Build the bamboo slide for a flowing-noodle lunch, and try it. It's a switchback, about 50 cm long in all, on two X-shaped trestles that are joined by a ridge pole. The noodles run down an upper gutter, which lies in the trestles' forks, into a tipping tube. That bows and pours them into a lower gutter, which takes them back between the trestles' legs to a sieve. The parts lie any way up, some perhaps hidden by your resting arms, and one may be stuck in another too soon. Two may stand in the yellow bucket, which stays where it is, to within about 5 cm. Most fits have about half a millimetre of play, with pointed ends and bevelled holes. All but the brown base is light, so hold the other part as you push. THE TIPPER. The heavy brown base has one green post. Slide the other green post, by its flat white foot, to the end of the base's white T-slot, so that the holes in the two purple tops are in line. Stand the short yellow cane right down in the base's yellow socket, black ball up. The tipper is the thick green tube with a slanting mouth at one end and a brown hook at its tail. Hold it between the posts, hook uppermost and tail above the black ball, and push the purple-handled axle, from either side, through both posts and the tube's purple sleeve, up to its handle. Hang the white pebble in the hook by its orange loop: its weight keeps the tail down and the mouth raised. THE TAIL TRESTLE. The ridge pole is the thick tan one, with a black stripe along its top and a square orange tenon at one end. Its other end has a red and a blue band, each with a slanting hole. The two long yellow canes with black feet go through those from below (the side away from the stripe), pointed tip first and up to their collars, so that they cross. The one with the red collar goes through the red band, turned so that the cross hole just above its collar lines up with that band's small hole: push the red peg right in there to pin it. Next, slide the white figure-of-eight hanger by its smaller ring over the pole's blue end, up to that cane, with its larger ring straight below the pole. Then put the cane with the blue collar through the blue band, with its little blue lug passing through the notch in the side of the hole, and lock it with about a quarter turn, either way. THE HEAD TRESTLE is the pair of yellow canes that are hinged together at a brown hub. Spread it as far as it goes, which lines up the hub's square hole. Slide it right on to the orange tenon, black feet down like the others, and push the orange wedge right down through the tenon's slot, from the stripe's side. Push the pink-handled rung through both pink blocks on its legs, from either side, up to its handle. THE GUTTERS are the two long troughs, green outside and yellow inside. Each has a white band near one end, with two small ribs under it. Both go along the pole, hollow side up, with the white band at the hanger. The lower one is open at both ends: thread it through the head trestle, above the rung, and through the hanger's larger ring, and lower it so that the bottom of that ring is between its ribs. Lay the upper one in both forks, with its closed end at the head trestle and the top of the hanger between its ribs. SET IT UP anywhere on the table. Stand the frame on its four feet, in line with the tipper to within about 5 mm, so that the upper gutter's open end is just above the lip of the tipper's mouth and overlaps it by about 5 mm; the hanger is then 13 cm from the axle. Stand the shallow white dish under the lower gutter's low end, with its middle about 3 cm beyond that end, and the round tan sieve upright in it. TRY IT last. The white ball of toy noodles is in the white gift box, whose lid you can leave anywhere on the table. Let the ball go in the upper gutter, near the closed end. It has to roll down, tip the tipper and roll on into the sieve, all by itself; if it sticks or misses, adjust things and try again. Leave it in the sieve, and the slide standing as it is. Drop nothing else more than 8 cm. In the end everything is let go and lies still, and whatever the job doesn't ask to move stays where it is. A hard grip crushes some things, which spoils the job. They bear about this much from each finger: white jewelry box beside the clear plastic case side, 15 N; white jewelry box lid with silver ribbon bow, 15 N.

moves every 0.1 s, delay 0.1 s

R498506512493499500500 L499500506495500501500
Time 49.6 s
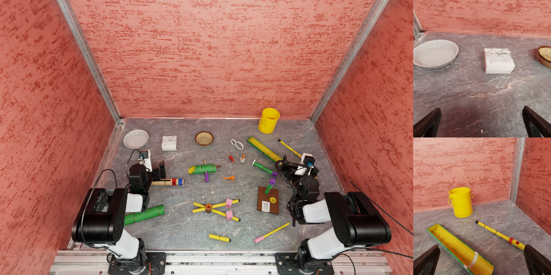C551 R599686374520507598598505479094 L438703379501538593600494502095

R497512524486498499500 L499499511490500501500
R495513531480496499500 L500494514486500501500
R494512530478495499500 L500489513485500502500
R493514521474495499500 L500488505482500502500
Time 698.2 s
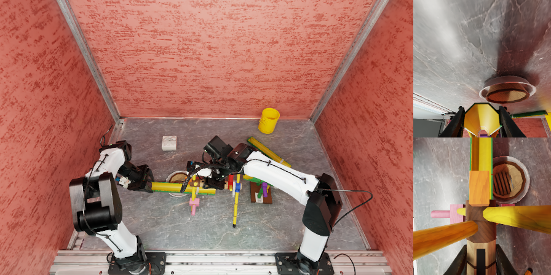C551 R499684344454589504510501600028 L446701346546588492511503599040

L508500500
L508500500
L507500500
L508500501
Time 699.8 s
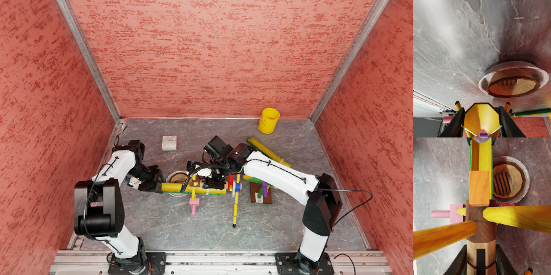C551 R499684344454589504510501600028 L456701345547588491511504599040

L508499501
L508499502
L508499502
L509500501
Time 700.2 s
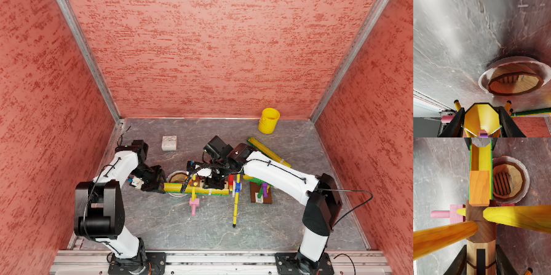C551 R499684344454589504510501600028 L459700345547588491511504599040

L508500501
L505500501
L502500502
L501500502
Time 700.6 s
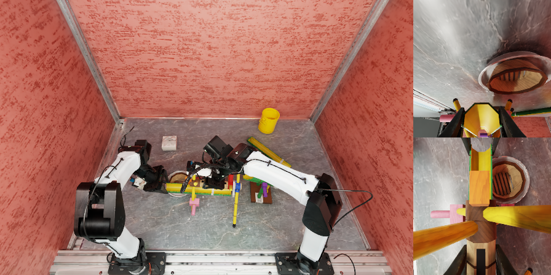C551 R499684344454589504510501600028 L461700344547588492510504599040

L500501502
L500501502
hold
hold
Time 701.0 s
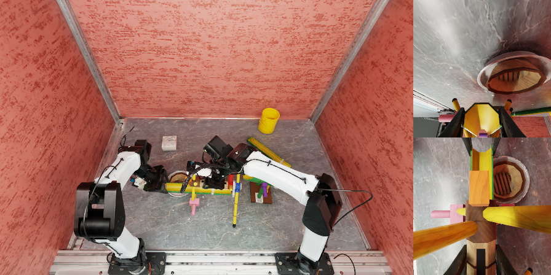C551 R499684344454589504510501600028 L461700345547588492510504599040

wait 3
L502500500
L504499500
L504499500
L503499500
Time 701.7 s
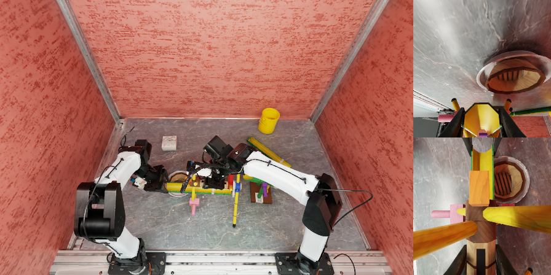C551 R498684344454589504510501600028 L462700345547588492510503599040

L502499501
L502499501
L503499501
L503499500
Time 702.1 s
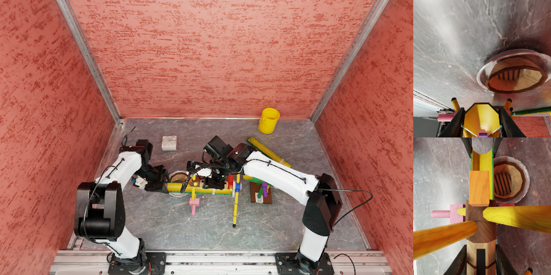C551 R498684344454589504510501600028 L462700345547588492510504599040

L504499500
L504499500
L504499500
L504498500
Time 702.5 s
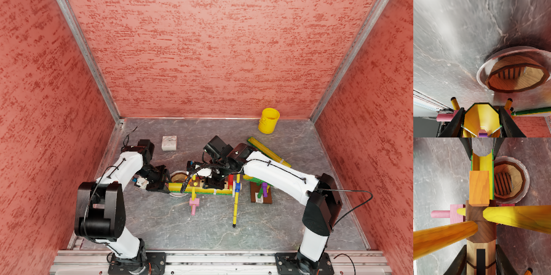C551 R498684344454589504510501600028 L464700345547588492510504599040

L502499500
L501498500
hold
hold
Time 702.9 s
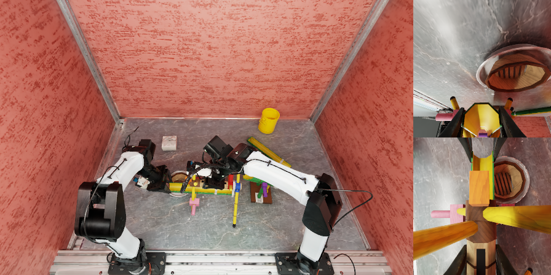C551 R498684344454589504510501600028 L464700345547588492510504599040

hold
hold
hold
hold
hold
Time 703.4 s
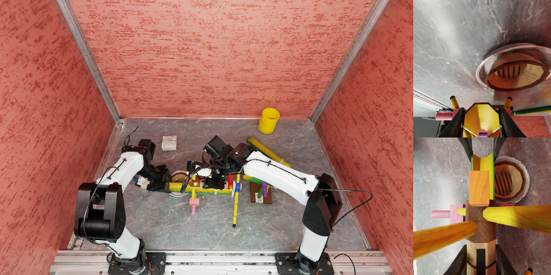C551 R498684344454589504510501600028 L464700345547588492510503599040

L503500500
L506500499
L507500499
L508500499
L508500500
L507500500
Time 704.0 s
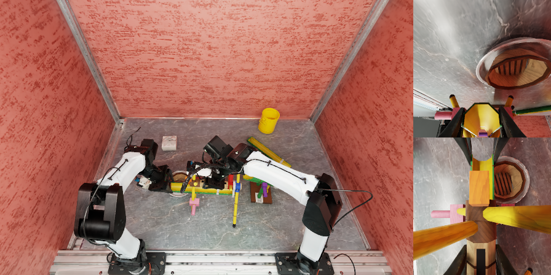C551 R498684344454589504510501600028 L467699344547588492510503599040

L508500500
L508500499
L508500499
L507500500
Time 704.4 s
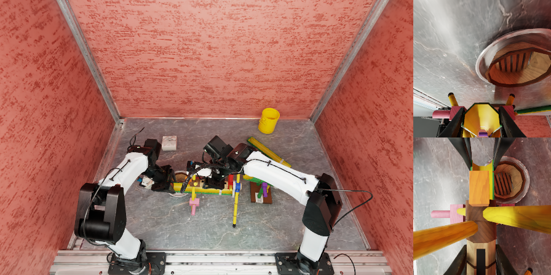C551 R498684344454589504510501600028 L469699344547588492510503599040

L508501500
L507501500
L508501500
L508500499
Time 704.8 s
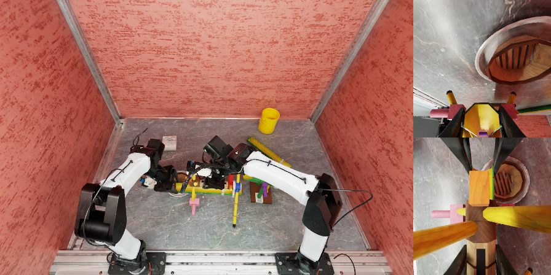C551 R498684344454589504510501600028 L472699344547588492510504599040

L507500500
L507500500
L507500500
L507500500
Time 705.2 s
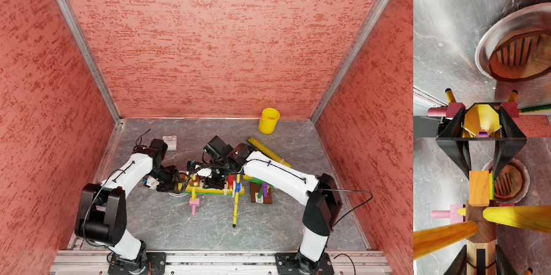C551 R498684344454589504510501600028 L474699344547588492510504599040

L508500500
L508499501500499502490
L507499501
L506499501
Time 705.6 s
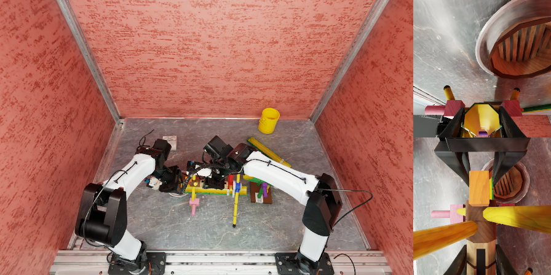C551 R498684344454589504510501600028 L477699343547588491510505599040

L506499502
L505498503502500503490
L506498503502501503490
L507498504502501503490
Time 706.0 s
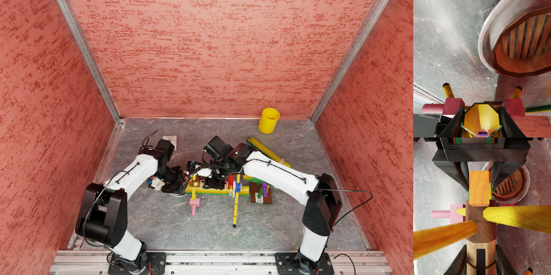C551 R499684343455589504510501600028 L479699342547588491509506599040

L508498504502501502490
R498498502 L508499504502500502490
R497498502 L509499505
R496498502502500502490 L510499505502500502490
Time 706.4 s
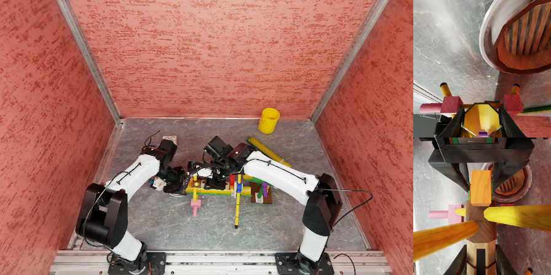C551 R500685343456590503510502599028 L481698342546588491509506599040

R495498502502500502490 L510499504
R495497502502500503490 L510498504
R494497502502500503490 L506498505
R494497502502500503490 L503498506
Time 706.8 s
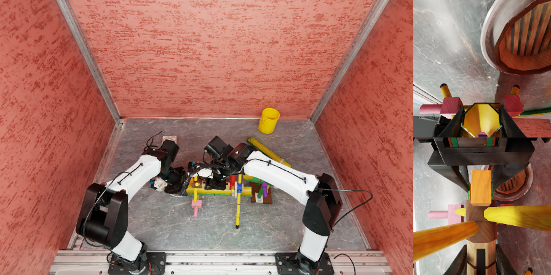C551 R500685343457590502510502600028 L481699342544589491508506599040

R493497503502500503490 L501498506
R493497503502500503490 L499498506
R494497503502500503490 L499498507
R494497502502500503490 L500498506
R497498500 L501498506503502500490
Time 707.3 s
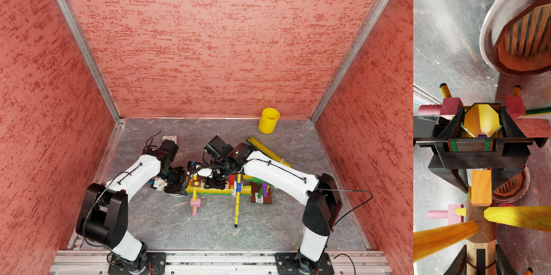C551 R499684344454589504510500600028 L481699342545589491507506600040

R503502497 L501498504
R505502497 L501498504
R505502497 L501499504
R506502496 L500499504
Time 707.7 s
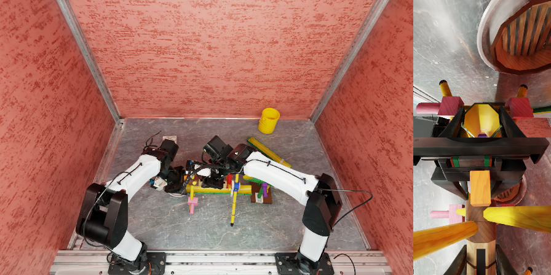C551 R497684344452588506510499600028 L481698343545589492508505600040

R506502496 L500499503
R506502497 L501500502
R505501497
R505500497
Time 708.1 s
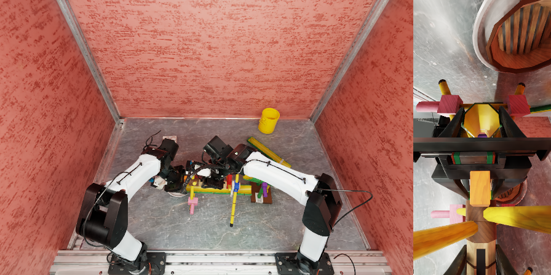C551 R497684344453588505510499600028 L481698343544589493509503600040

R505501497
R504501497
R504500498
R503500499
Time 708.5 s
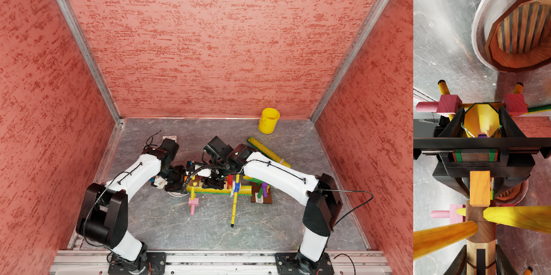C551 R498684344453588505510500600028 L481698343544589493510503599040

hold
hold
hold
hold
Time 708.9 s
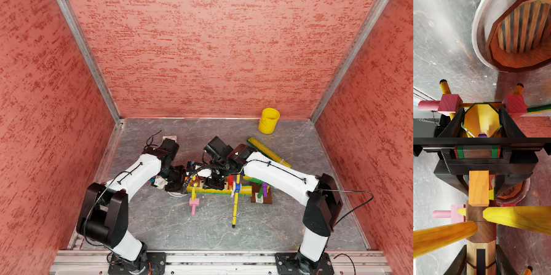C551 R498685343454589504510500600028 L481698343544589493510503599040

L498499501
L497498501
L496498501
L496499501
L496500501
L495500501
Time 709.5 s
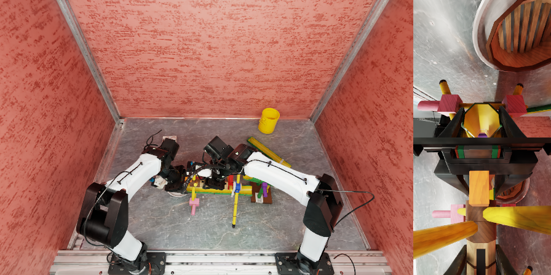C551 R498684343454589504510500600028 L481698343544589492510504599040

L495502501
L496503501
L497504500
L497505500
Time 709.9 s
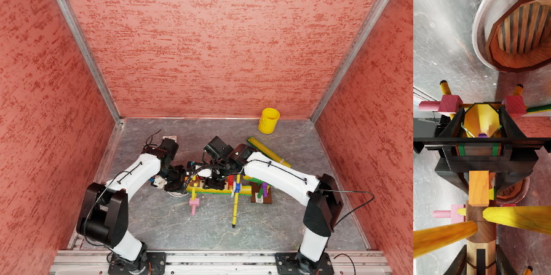C551 R498684343454589504510500600028 L481698343544589492510503599040

L497505500
L496505499
L496505499
L496505499
L497505499
L497505498
L498504498
L498502499
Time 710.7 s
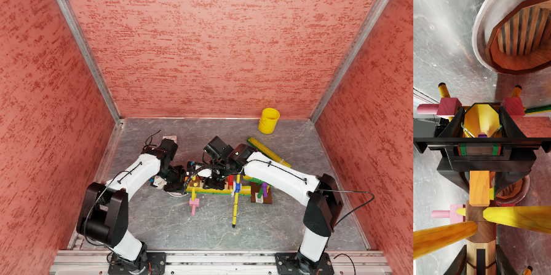C551 R498684343454589504509500600028 L480699343544589492510504599040

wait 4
L501500499
L503500498
L503500498
L503500498499500501490
L503499499
L503499499
L503499500
L502499501
L502498501
L502498501
L501498501
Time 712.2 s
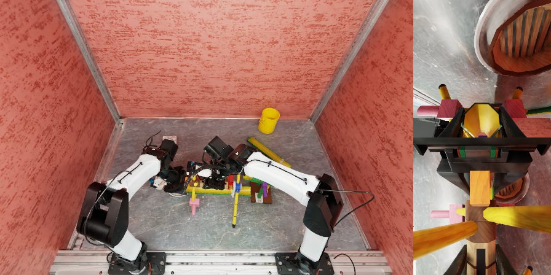C551 R499684343454589504509500600028 L481699343544589492510504599040

L500498502
L500498502
L500499502
hold
